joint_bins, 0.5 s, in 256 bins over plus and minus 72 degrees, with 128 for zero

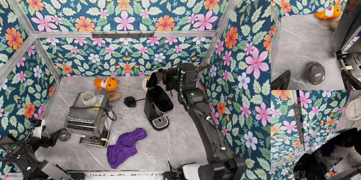R joints 9 76 82 -25 -13 88, 411 -198 384, 86 37 -35, -33 -10 -94, 0. L joints 59 54 29 -36 60 56, 221 392 153, 85 -24 -47, -26 -97 1, 90. Camera -114 -62 904, 63 0 -78, -1 -100 -1

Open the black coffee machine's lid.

128 128 128 128 129 128 0 128 128 128 128 128 128 255
